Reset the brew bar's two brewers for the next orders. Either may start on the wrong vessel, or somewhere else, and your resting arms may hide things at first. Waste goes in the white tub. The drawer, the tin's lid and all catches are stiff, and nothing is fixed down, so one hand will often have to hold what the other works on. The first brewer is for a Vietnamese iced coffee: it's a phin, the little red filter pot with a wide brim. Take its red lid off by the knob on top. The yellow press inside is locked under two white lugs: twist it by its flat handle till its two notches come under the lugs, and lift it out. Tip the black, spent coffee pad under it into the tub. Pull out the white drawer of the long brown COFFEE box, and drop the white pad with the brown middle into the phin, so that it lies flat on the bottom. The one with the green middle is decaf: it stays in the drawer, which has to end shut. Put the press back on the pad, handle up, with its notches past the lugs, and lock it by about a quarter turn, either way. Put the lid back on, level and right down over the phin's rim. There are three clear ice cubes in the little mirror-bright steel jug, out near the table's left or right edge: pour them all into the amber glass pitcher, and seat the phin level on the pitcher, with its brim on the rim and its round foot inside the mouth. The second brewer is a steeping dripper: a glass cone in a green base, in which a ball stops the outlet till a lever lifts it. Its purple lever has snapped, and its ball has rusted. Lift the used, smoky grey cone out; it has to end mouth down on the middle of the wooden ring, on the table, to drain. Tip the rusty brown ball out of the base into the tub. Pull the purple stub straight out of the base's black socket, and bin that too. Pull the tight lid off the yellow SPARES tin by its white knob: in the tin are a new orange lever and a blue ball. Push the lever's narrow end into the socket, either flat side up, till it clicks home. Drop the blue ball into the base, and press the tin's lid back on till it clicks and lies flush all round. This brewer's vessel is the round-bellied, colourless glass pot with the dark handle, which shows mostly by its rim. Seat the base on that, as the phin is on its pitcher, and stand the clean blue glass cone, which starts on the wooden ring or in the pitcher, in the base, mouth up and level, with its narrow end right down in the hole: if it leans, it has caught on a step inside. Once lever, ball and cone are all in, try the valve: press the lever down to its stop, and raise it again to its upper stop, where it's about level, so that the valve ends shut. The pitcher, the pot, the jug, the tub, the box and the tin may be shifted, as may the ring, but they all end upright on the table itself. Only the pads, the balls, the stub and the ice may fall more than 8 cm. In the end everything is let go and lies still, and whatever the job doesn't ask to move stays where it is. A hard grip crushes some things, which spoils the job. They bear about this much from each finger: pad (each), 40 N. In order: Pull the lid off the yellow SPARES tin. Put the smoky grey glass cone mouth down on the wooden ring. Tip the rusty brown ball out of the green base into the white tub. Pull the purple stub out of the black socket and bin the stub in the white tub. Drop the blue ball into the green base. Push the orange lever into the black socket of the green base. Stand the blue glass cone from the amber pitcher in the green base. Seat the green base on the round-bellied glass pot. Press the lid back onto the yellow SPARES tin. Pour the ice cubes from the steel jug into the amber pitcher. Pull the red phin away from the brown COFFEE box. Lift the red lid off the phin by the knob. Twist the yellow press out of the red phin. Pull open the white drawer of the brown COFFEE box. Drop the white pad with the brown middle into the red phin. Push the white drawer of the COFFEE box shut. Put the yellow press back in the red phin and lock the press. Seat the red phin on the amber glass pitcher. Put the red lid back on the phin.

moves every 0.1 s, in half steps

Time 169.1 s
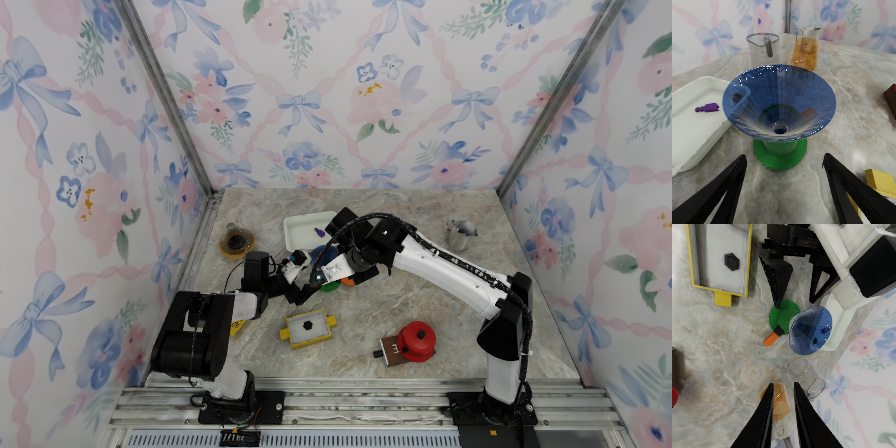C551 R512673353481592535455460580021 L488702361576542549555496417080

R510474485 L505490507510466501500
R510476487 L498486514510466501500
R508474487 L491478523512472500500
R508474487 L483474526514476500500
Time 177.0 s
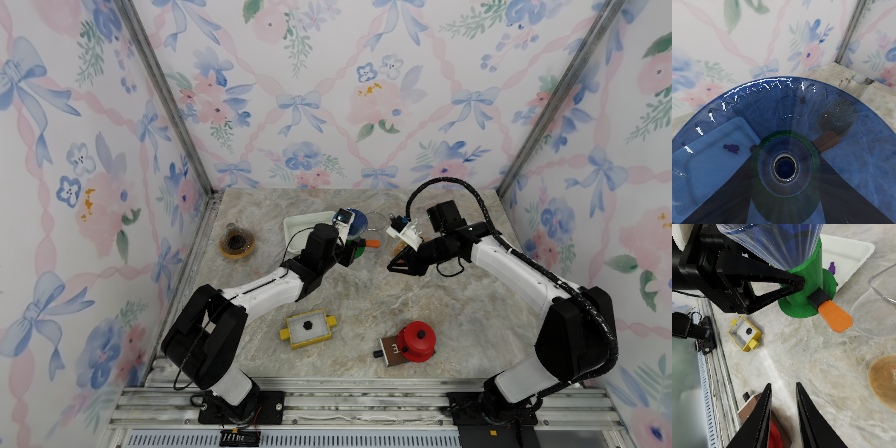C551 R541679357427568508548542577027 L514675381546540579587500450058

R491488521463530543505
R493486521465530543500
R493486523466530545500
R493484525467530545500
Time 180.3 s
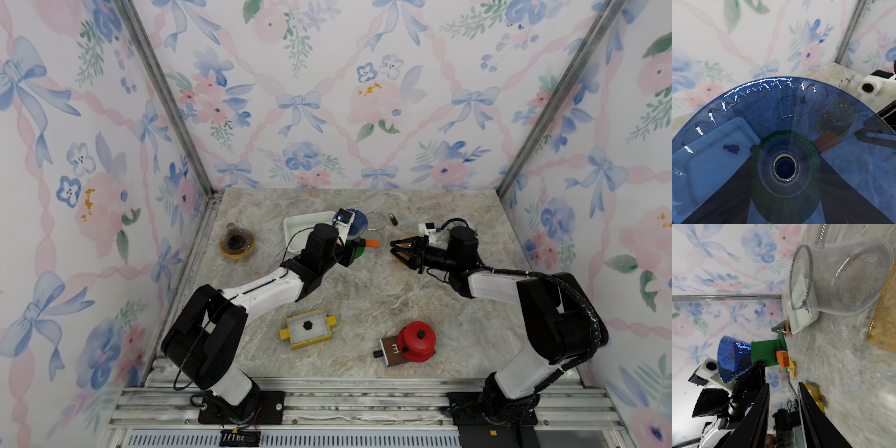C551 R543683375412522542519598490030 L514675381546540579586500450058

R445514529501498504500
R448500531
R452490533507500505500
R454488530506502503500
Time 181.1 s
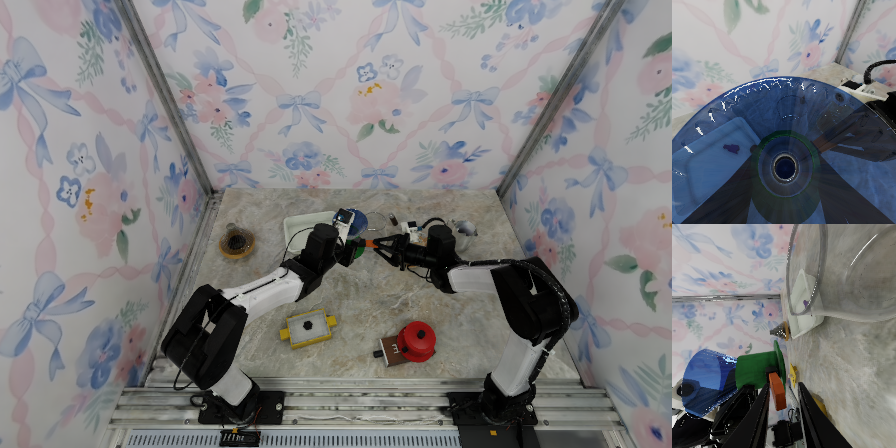C551 R532687380412521542518598489030 L514675381546540579586500450058

R487510510
R487520508
R489524506
R488518504
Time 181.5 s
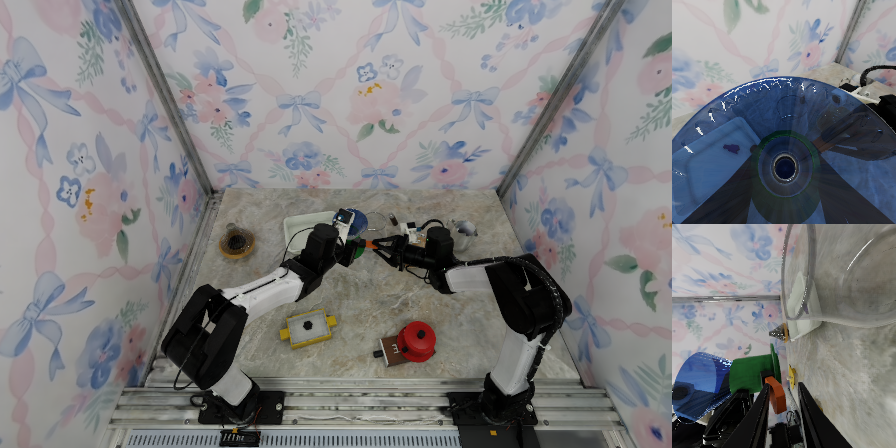C551 R532689381412520543518598491030 L514675381546540579586500450058

R490520501
R490524499
R490528497
R492526497
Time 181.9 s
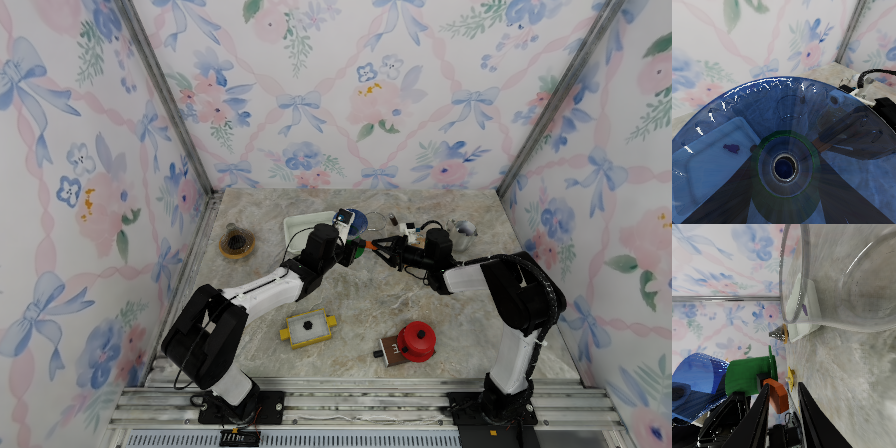C551 R532691382412519543517598492030 L514676381546540579586500450058

R491522495
R491518495
R491518493494498499500
R491518493494498499500
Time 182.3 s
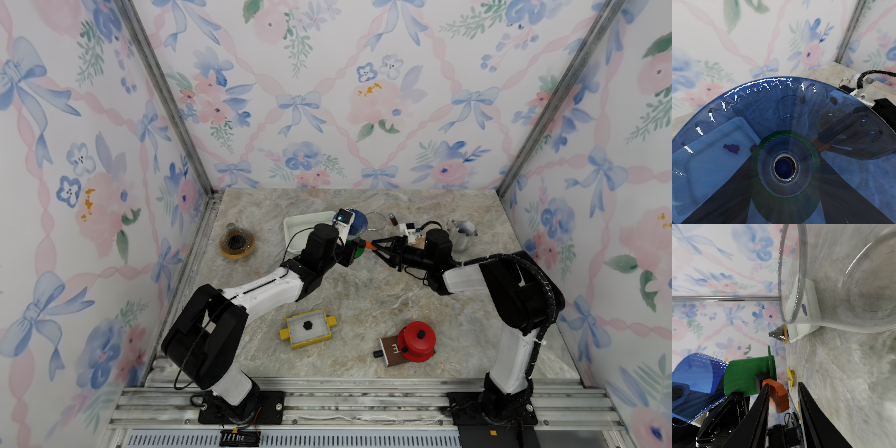C551 R532691382412519543517598493030 L514676381546540579586500450058

R491518493494498499500
R491506495
R493494495
R495492495
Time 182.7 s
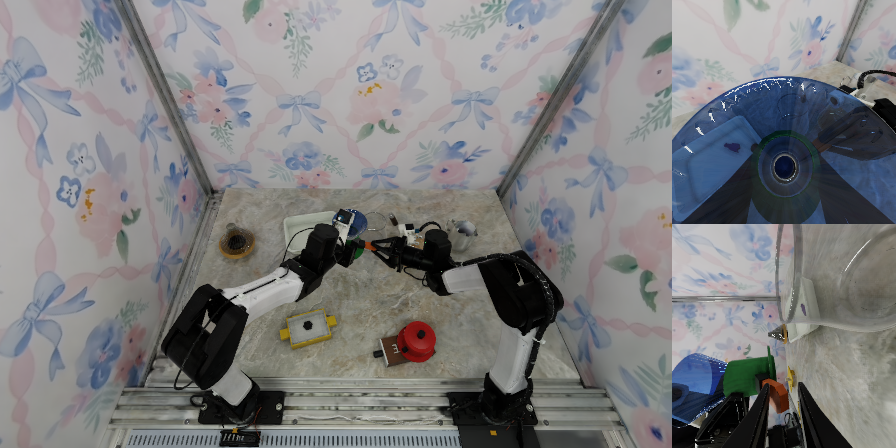C551 R531692382412519543517598492030 L514676381545541579587500450058

R495492495 L502496500
R496492497 L502494502
R496490497 L502494502
R496490497 L500494502
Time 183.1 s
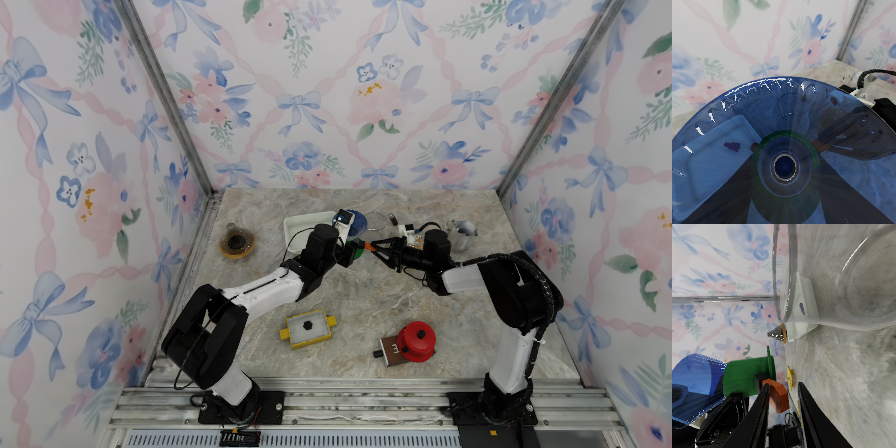C551 R531692381412520543517598491030 L513676381545542579587500450058

R497490496 L500494502
R498488498 L502492502
R496488499 L502492500
R496488501 L502492500
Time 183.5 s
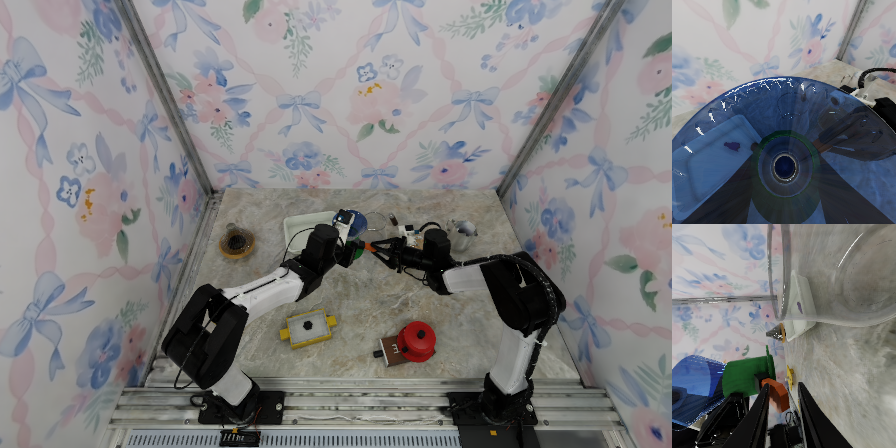C551 R531692381412522542518598488030 L513677380545542579587500450058

R496488501 L500492502
R496490501 L500492502
R498490500 L502494500
R498492500 L502494500
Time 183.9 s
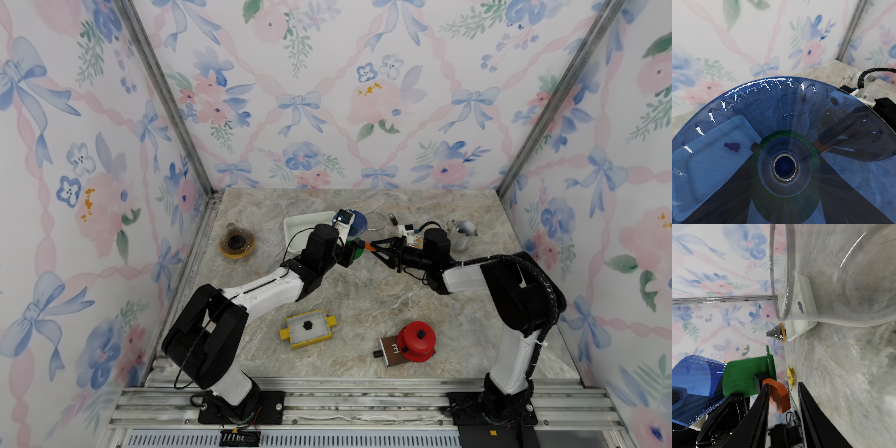C551 R531692381412522542518598488030 L514676381545541579587500450058

R498492500 L502496500
R498494500
R498496500
hold
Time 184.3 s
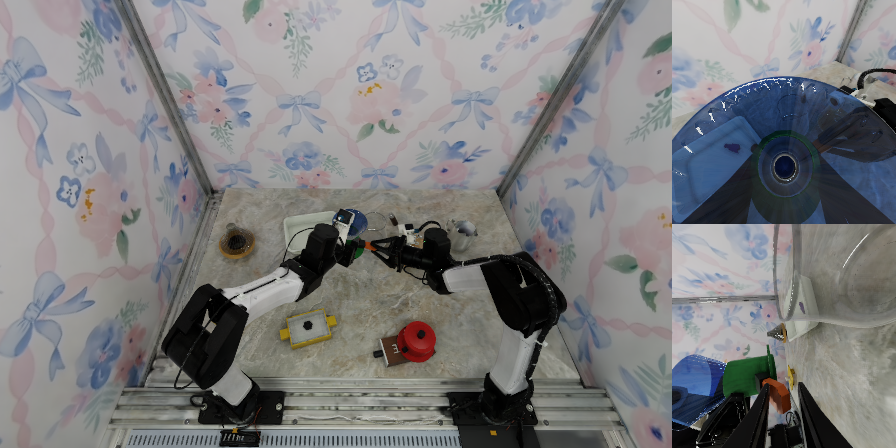C551 R531691381412521542518598489030 L514676381545541579587500450058

hold
hold
hold
hold
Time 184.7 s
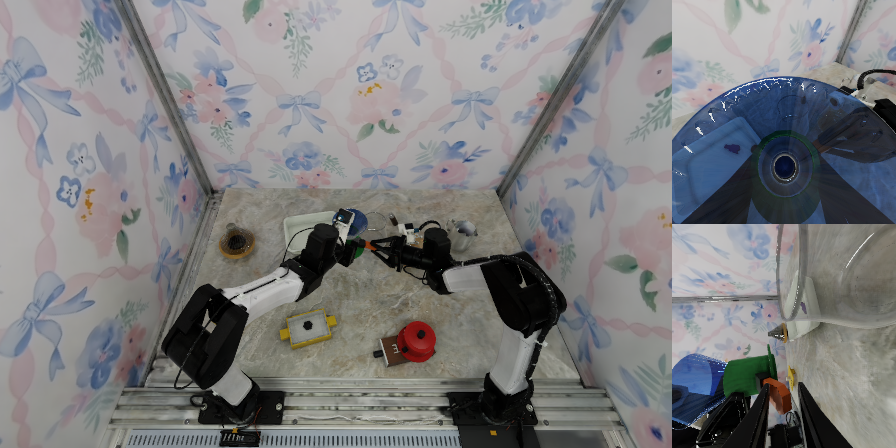C551 R531691381412520542518598490030 L514676381546540579587500450058

hold
R502490498
R502480500
R502470500
R502464500 L498504498
R504462503 L496508497
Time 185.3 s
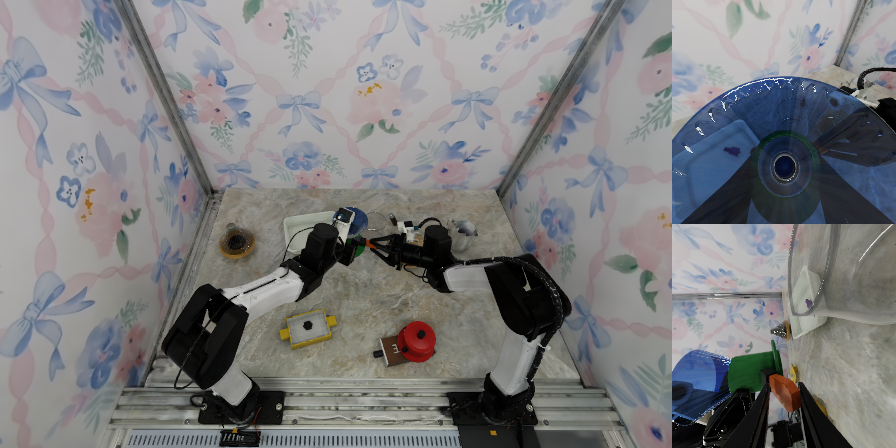C551 R530687380411520541517598491030 L514674381546538580587500450058

R509464505 L496510497
R509466505 L497510496
R509464505 L497510496
R509470507 L497510496
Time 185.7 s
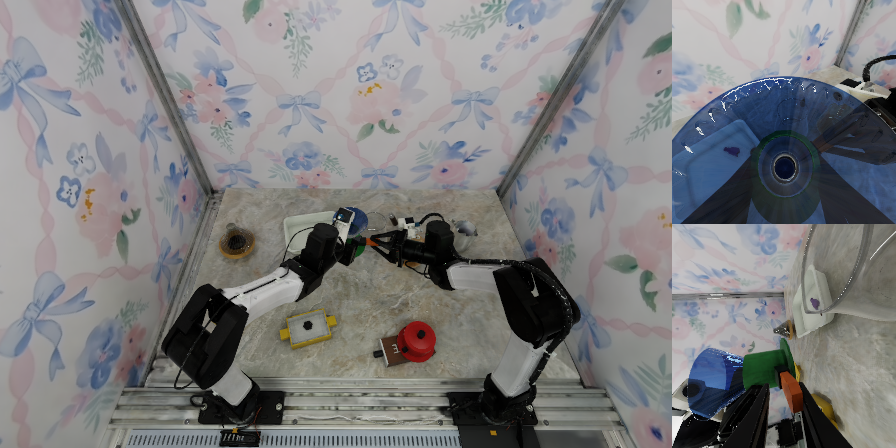C551 R530682380411520540518598490030 L514674381546538580587500450058

R509478507 L496510497
R509488507 L497510496
R509492507 L497508496
R509490509 L497508496
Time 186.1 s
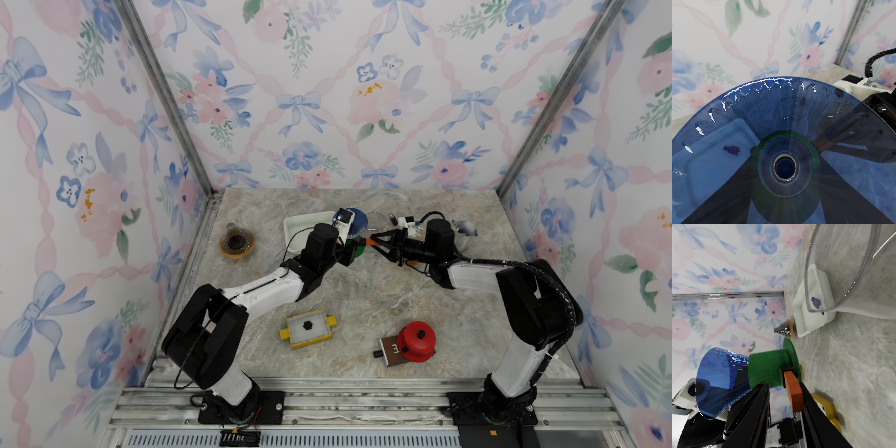C551 R530682380411521540518598489030 L514675381546539580587500450058

R507490509 L498506498
R507496509 L498504498
R507506509504504501500
R507514509
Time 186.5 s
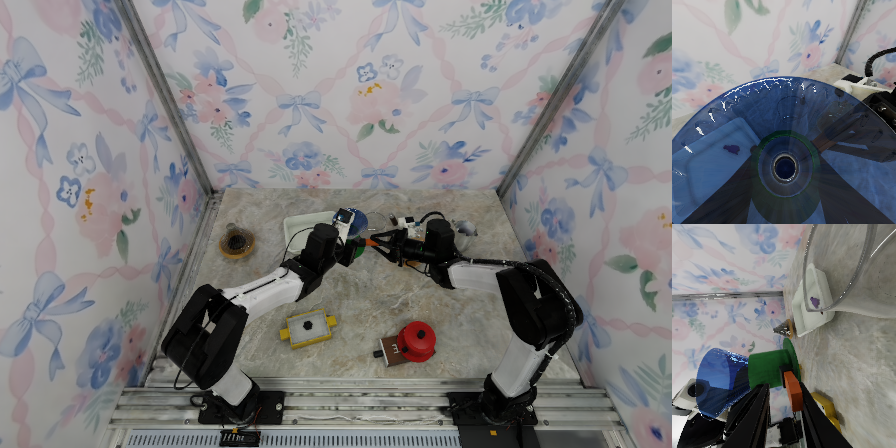C551 R530682380411521540518598489030 L514675381546540579587500450058

R505522509
R505524507 L500504500
R505526507 L500506500
R526524497 L500506500
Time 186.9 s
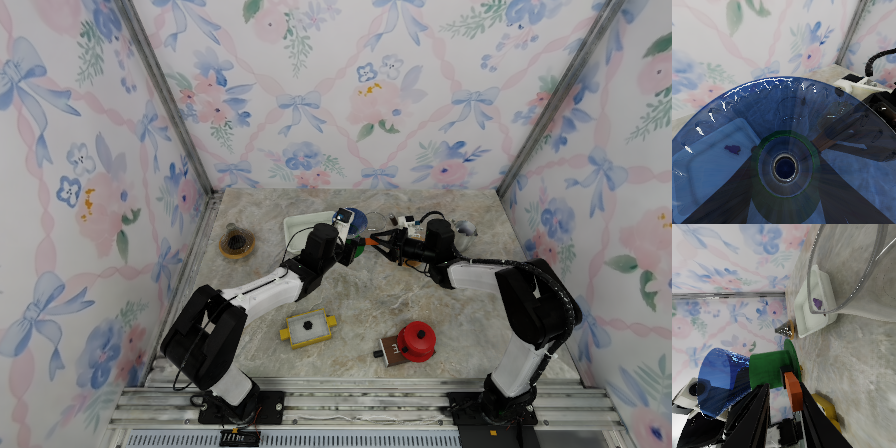C551 R530681380411520540517598491030 L514675381546539580587500450058

R545520488 L500506500
R558516478 L500506500
R560506478
R547498476 L503494504
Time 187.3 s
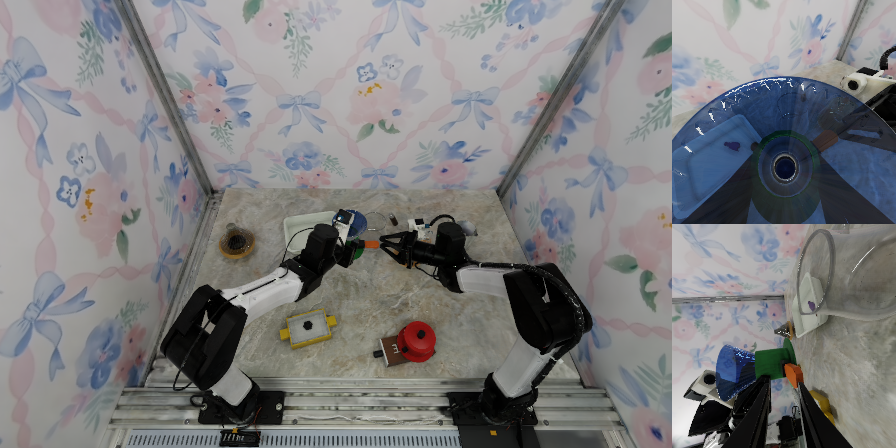C551 R537681379411519542516598490030 L513676380545542579587500450058

R528506480 L503494504
R523518479 L503494504
R524524481496498497500 L503494504
R528526480493500495500 L503494504
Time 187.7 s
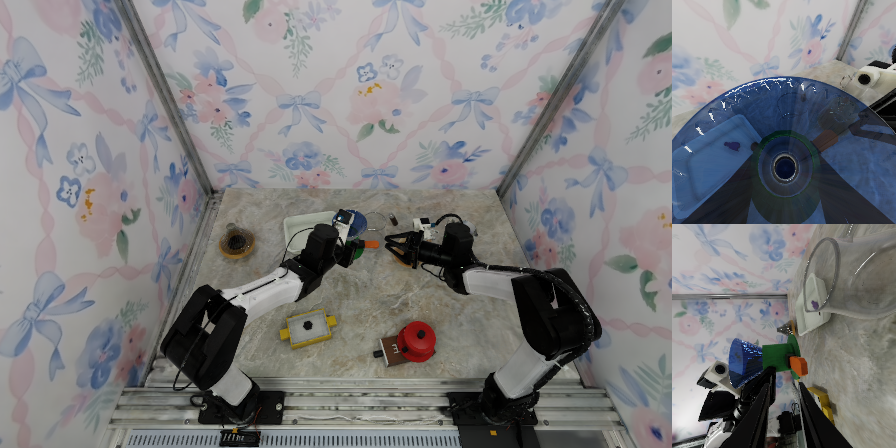C551 R540679377411518542516598493030 L513676380545542579587500450058

R526522482494500497500 L503494504
R526524482494500497500 L503494504
R526528482492500497500 L502496502
R524530483491500495500
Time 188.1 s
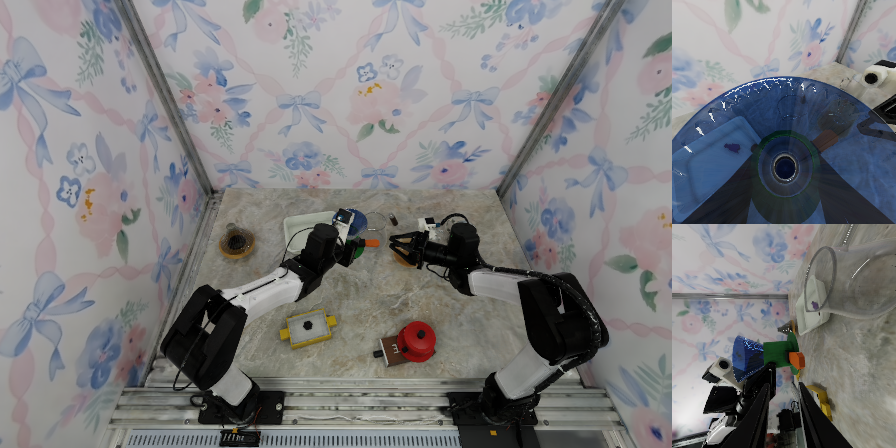C551 R543678376411517542516598494030 L514675381546540579587500450058

R518530486492500497500
R512530486492500497500
R509532489492500497500 L500504500
R509532489492500497500 L500504500
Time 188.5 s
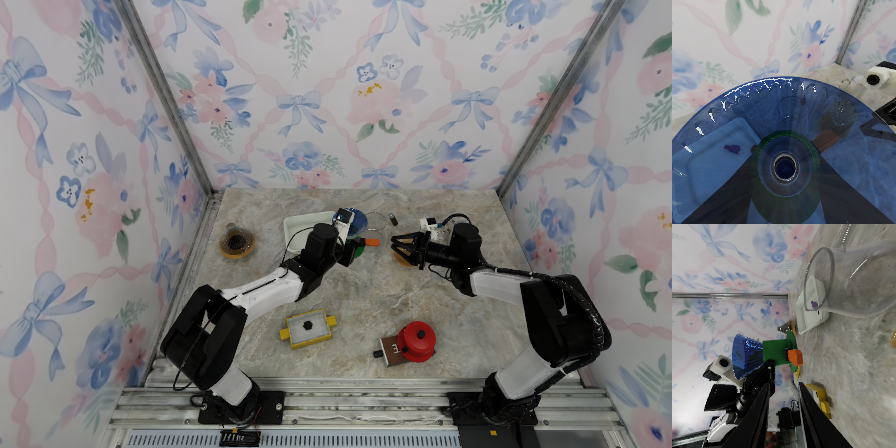C551 R544677375411517542516598494030 L514675381546540580587500450058

R509532491492500497500 L500504500
R509532491492500497500 L500504500
R507526493492500497500 L500504500
R505520495494500499500 L500504500
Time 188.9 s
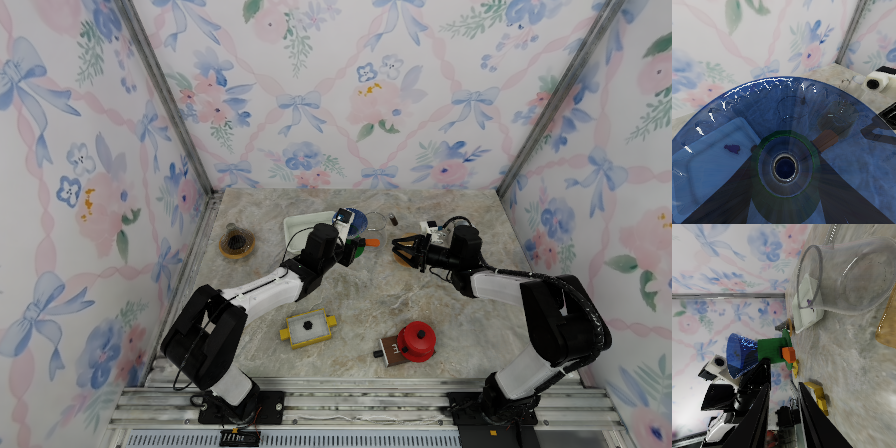C551 R544680374411519541517598492030 L514675381546540579587500450058

R502512498
R502510500
R500506502
R500506502
R500506502
R498506502
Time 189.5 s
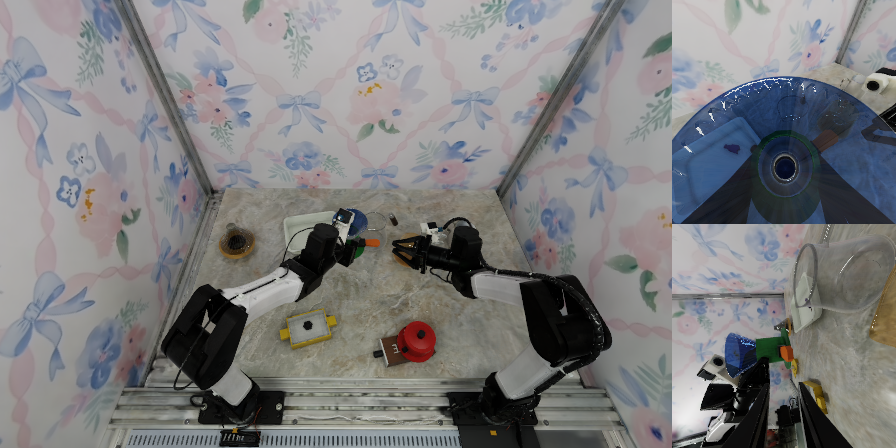C551 R545681374411520541517598491030 L514675381546540579587500450058

R500504502
hold
hold
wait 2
R508498485 L514482518500490500490
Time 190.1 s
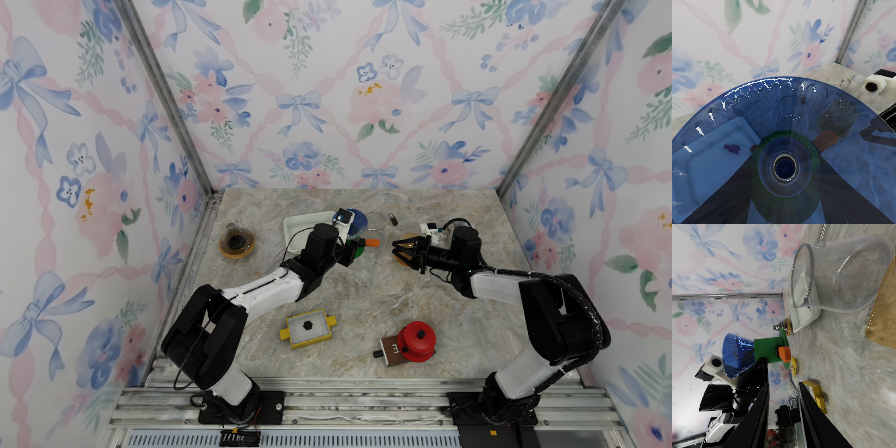C551 R545681374411520541518598490030 L514675381546540579587500450058

R518498469 L529464537500482498490
R523498459 L536450548502476498490
R524482452506500499500 L541446555501468496490
R524472449510498501500 L536456560500462498490
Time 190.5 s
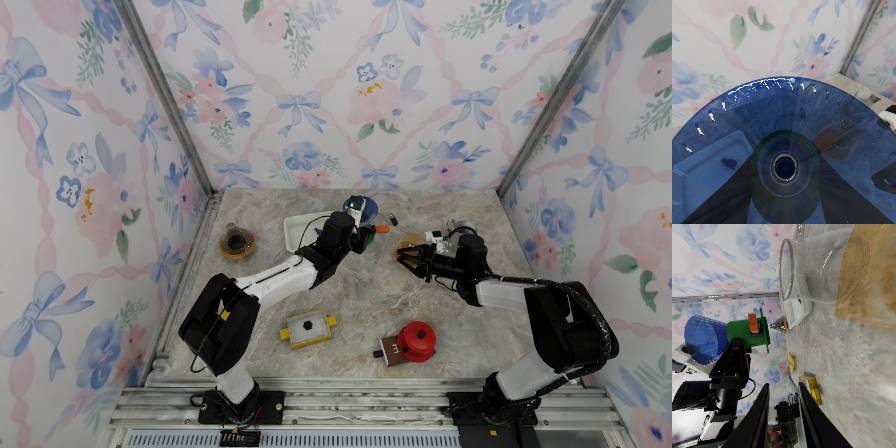C551 R549684368412521541518598487030 L522668389540537584590500457058

R522478451508498501500 L525476555496462501490
R514486466 L524496557494460501490
R504490483 L519508554492458503490
R499490492 L521510554494460503490
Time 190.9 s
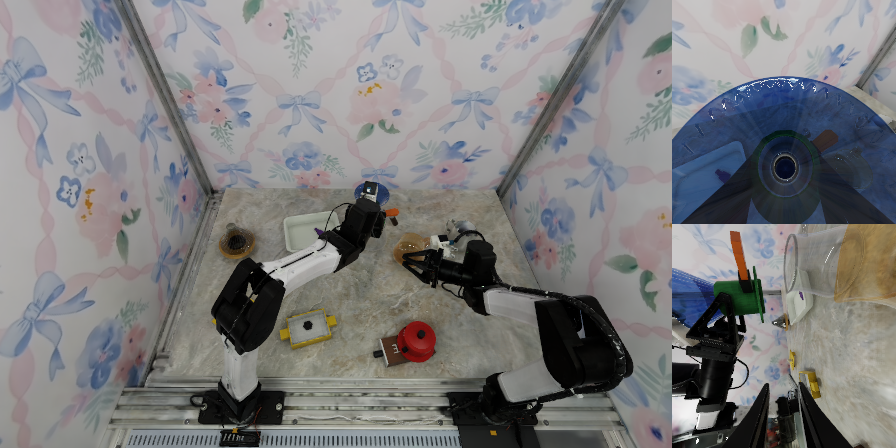C551 R551682364411520542517598489030 L530666399527537589596499471058

R499490492 L506508529494468503490
R499490494 L499510520496472503490
R499492494 L496510519496474503490
R499492494 L501506524498476502490
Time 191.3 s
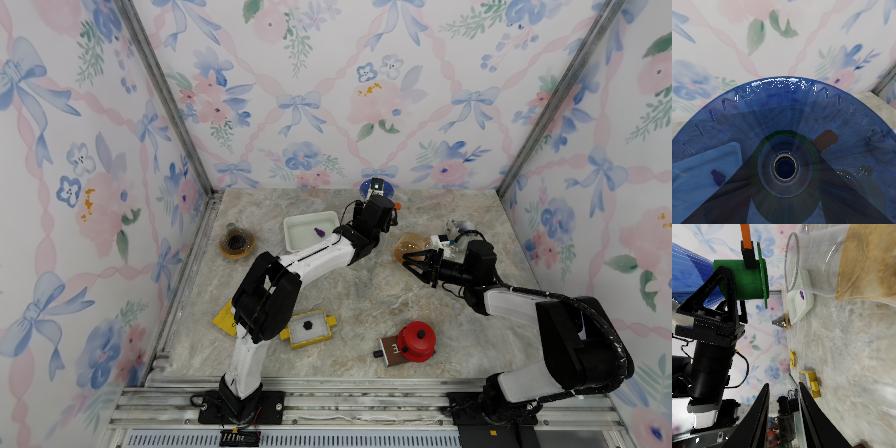C551 R551682364411520541517598490030 L533668404518537591598498481058

R499494496 L503510520498478502490
L500512512498480502490
L499508508498482502490
L499506508498484502490
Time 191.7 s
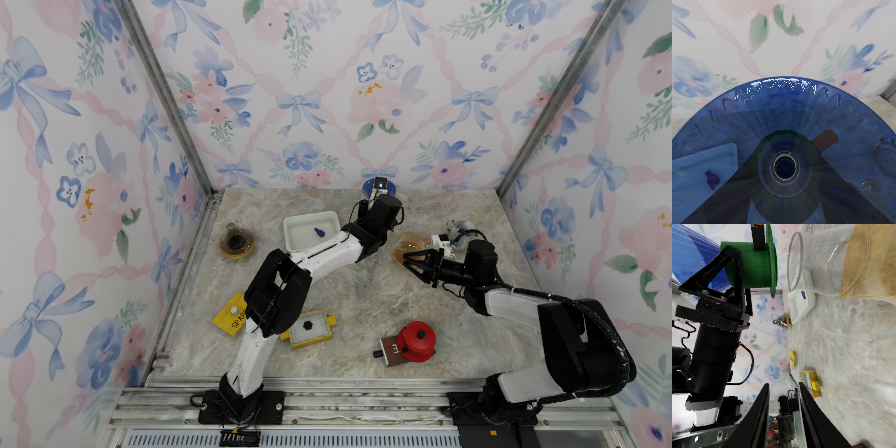C551 R551681363411520541517598491030 L535670407513537592599498487058

L497504508498484502490
L497502508498484502490
L495504505499486504490
L494502499497488504490
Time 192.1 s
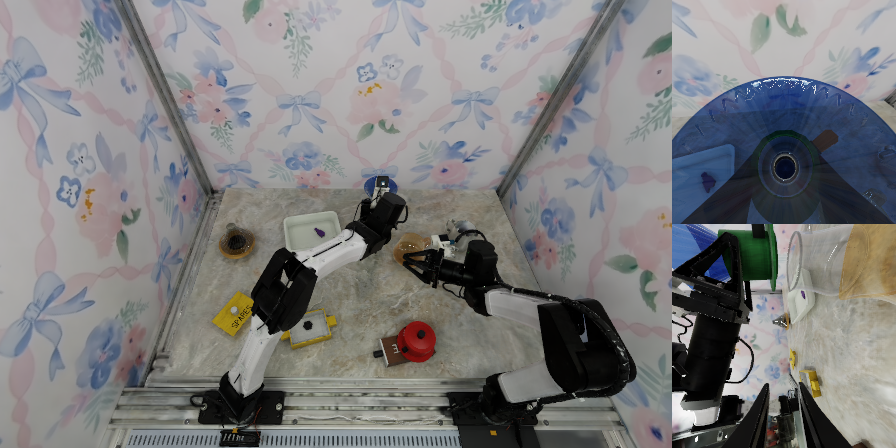C551 R551681363411520541517598490030 L536670409510537592599497490058

L491502495497490504490
L491500495497490504490
L489498495499490504490
L489500495499492504490
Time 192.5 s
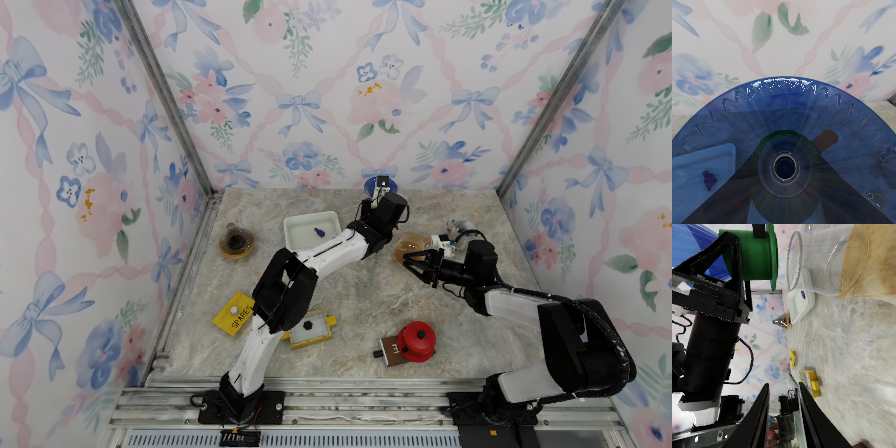C551 R551681363411520541517598490030 L536670409509537592600498492058

L491500495499492504490
L494502497499496504490
L496500499
hold
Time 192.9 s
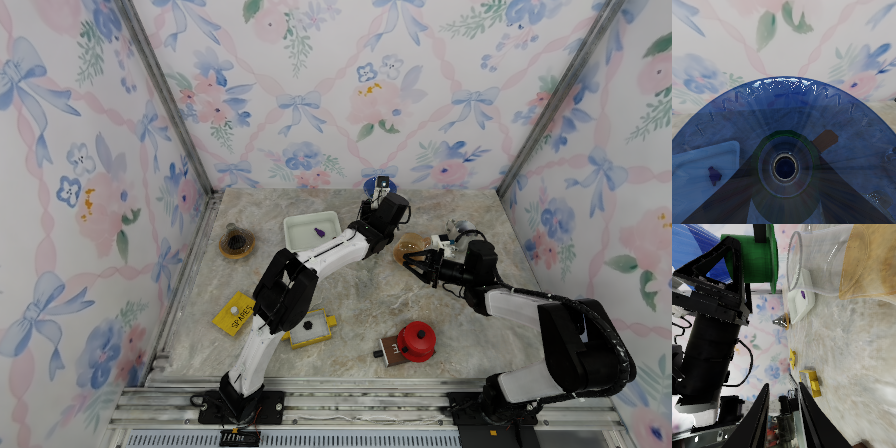C551 R551681363411520541517598490030 L535671409506538592600499494058

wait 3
L502514500
L502526502500500498490
L502534502
L502536502
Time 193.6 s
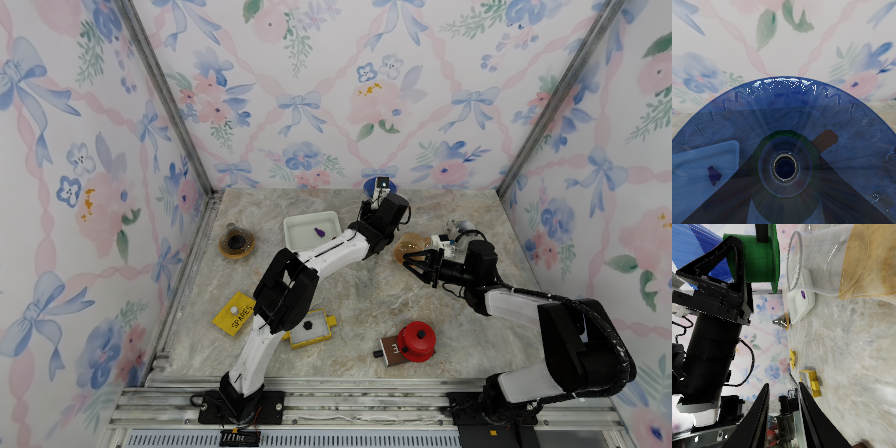C551 R551681363411520541517598490030 L535672409505538592600499494058

L502538500
L502538500
L502536500
L502534500
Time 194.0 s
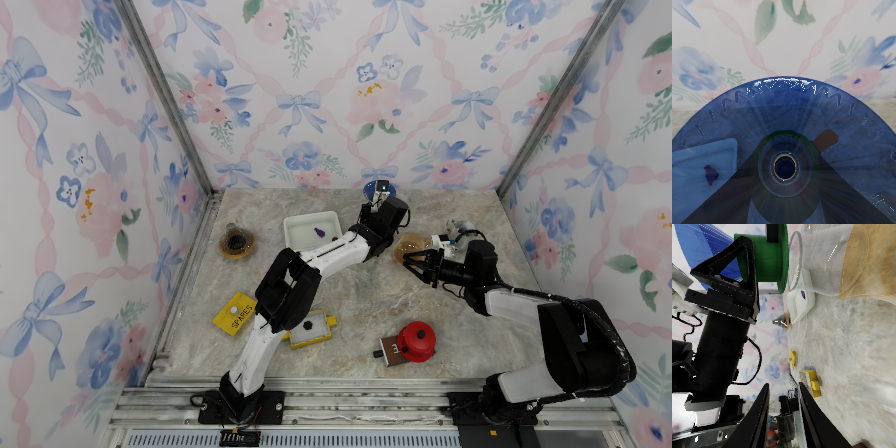C551 R551681363411520541517598490030 L536675409505538592600500494058

L502534500
L500534500
L500530498
L500526498
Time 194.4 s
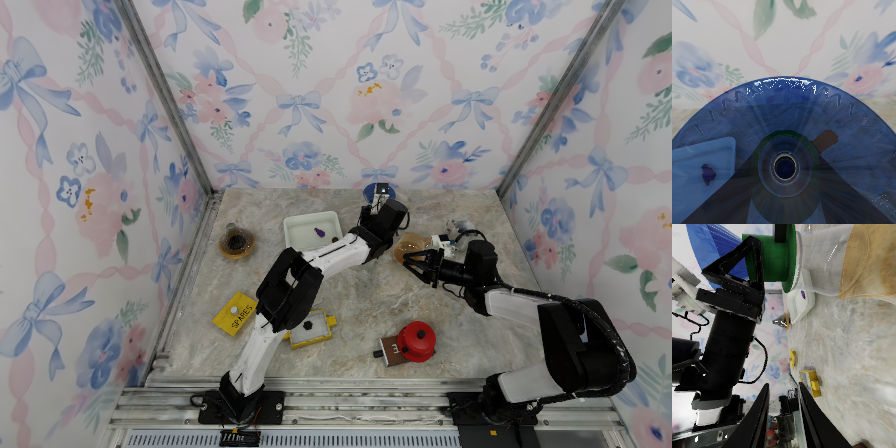C551 R551681363411520541517598490030 L536677409505539592600499494058

L500520498
L500518498
L500518498
L500520498
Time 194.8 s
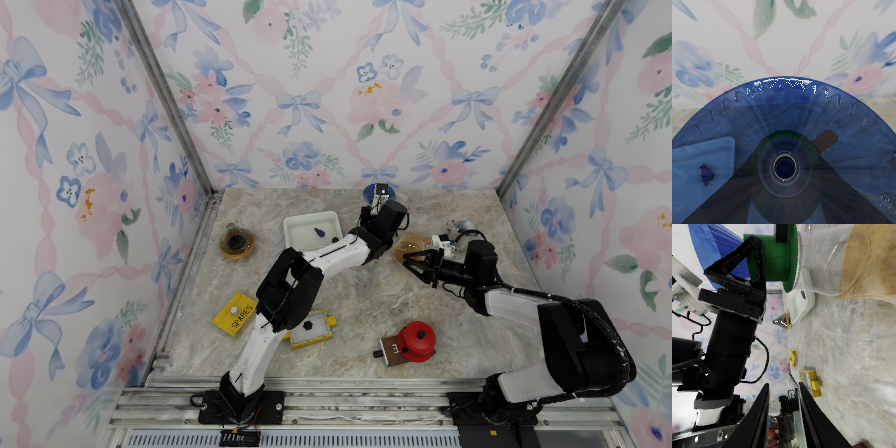C551 R551681363411520541517598490030 L536678409505538592600499494058

L500516498
L500510500
L500506500
L500506500
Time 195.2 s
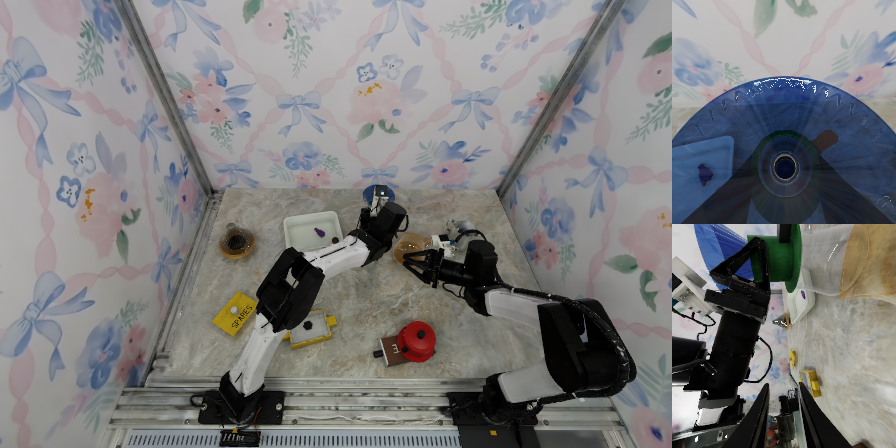C551 R551681363411520541517598490030 L536679409506537593600498495058

L500506498
L500506498
L500506498
L500506498
L500506498
L500506498
L500506498
L500506498
L500506498496502501522
L500506498496502501522
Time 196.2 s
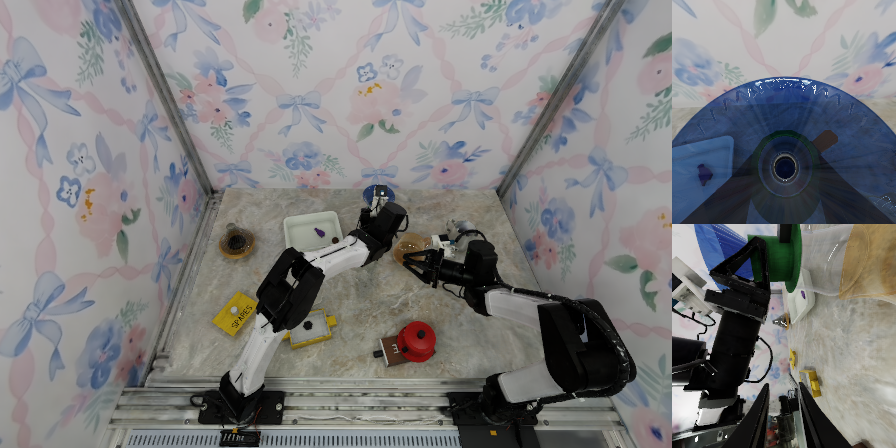C551 R551681363411520541517598490030 L536679409506537593600498495068

L500506498496502501521
L500506498
L500506498
L500506498
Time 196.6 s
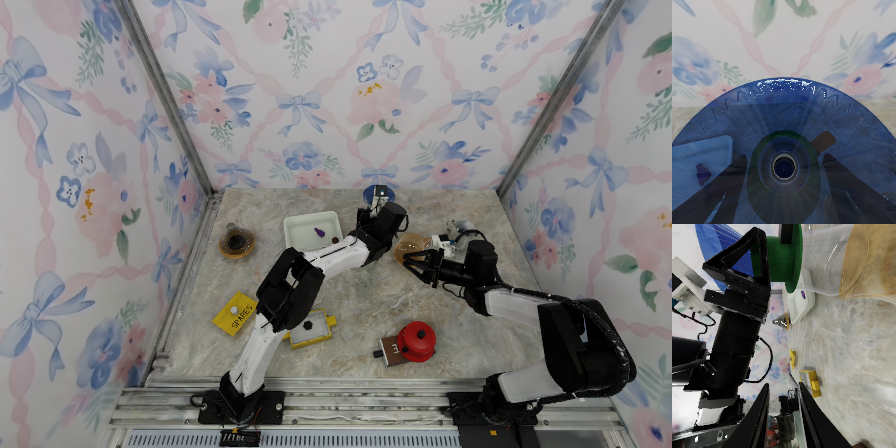C551 R551681363411520541517598490030 L536679409506537593600497494079

L498506500
L496498482
L496490468
L494482452
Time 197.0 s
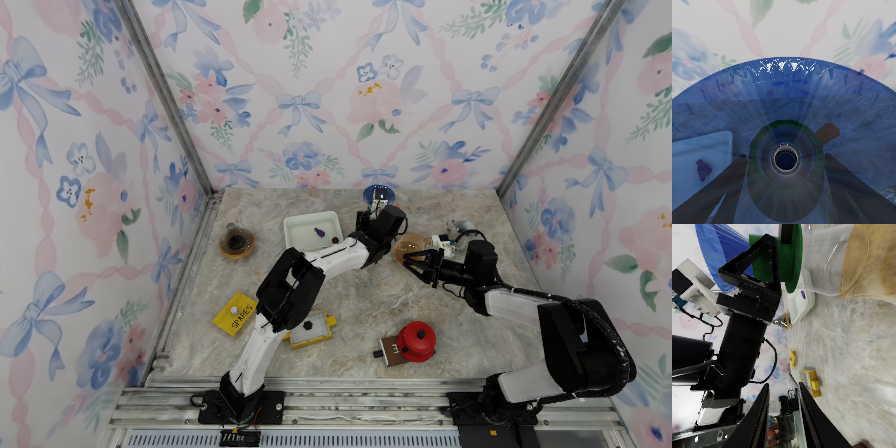C551 R551681363411520541517598490030 L535683407506541591600499493079

L497458444
L483440434501492492495
L466438426496484486495
L449450420490476487500
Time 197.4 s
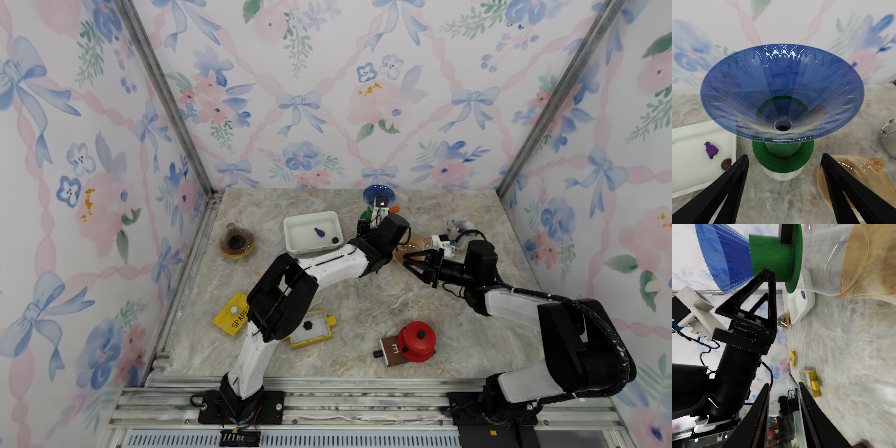C551 R551681363411520541517598490030 L535680397507544589600497494075

L456466443491480491500
L454480439489478491495
L449490432485478492495
L439494415481476492500
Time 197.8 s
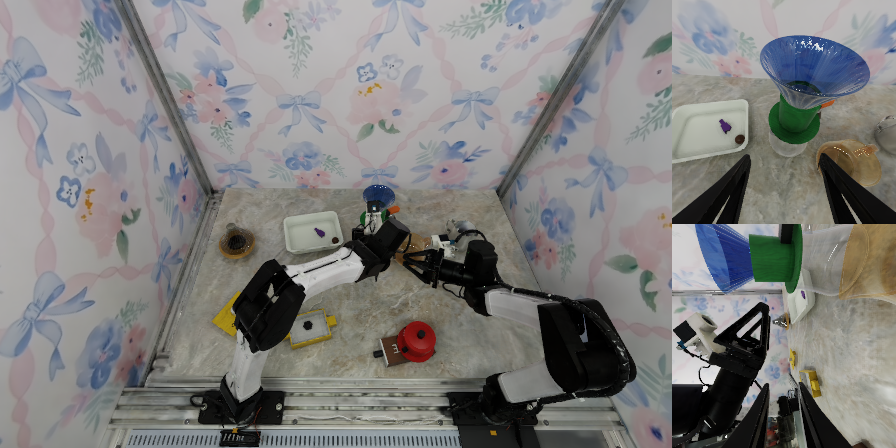C551 R551681363411520541517598490030 L529679387502551586600491503071

L453484436487480494500
L450482438487478494494
L441492435485476494494
L431500420481474494500
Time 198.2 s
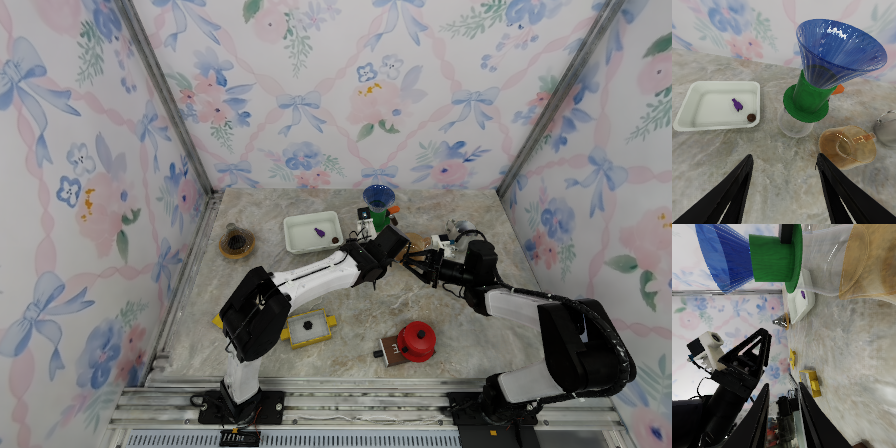C551 R551681363411520541517598490030 L524678378498558581598486512066

L443496437488480498500
L443496437485480496494
L437502436483478494494
L427508423479476495500
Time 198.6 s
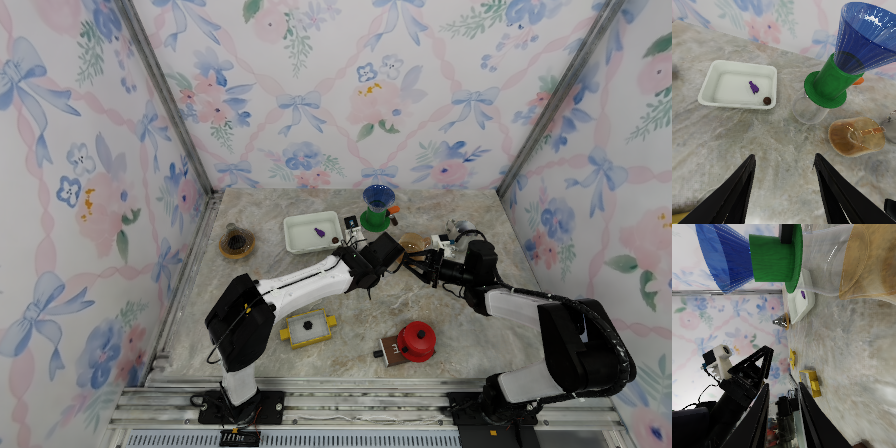C551 R551681363411520541517598490030 L517679369493565576596484522061

L423508417477476493495
L423510419475476491495
L421516422473478491500
L415520424473478491494
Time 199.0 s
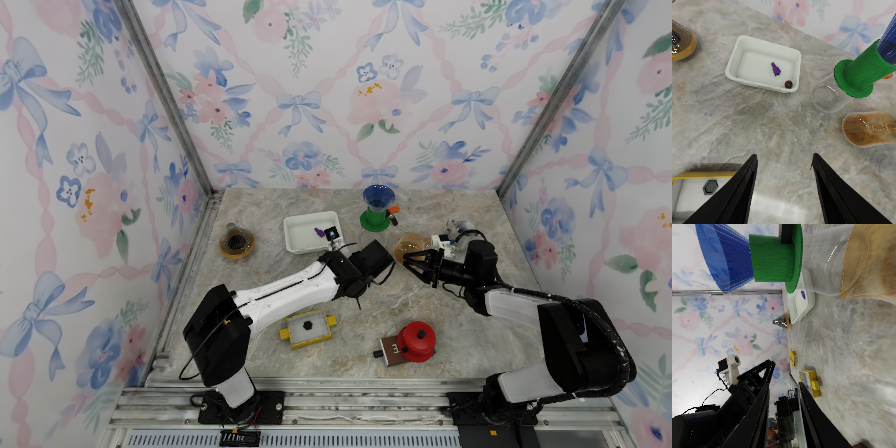C551 R551681363411520541517598490030 L507680358491573567592480534055

L412522429471476492494
L413522433471476492500
L406522442471476494495
L402526444471476494495
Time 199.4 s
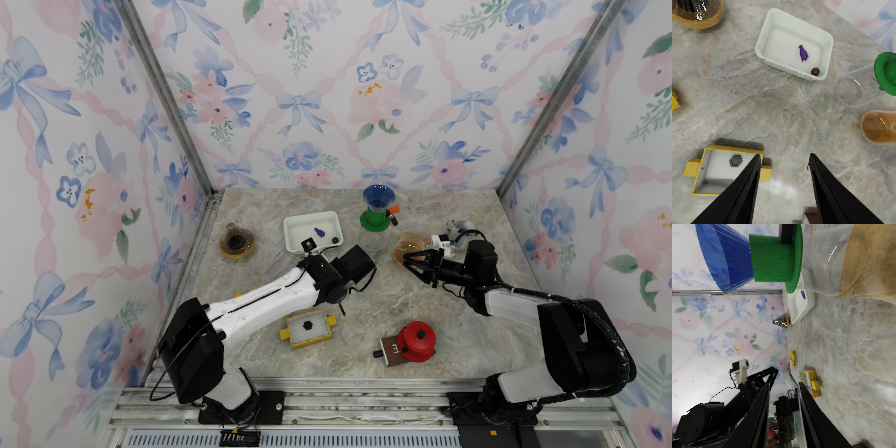C551 R551681363411520541517598490030 L496683349489582557586479547049

L402526446471478494500
L403526452471478494494
L403526454469480494494
L405528456469480494500
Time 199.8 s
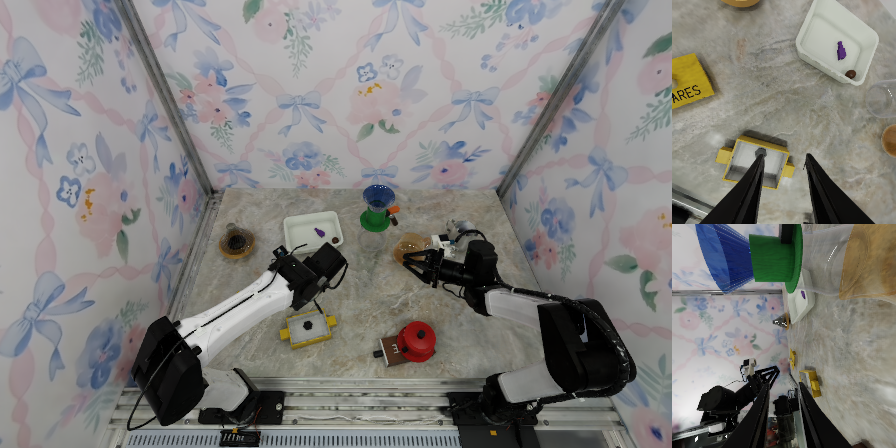C551 R551681363411520541517598490030 L481686344488588545577479560042

L406530458469484494500
L406530462469486494500
L407530464469490494500
L438522470475496495500
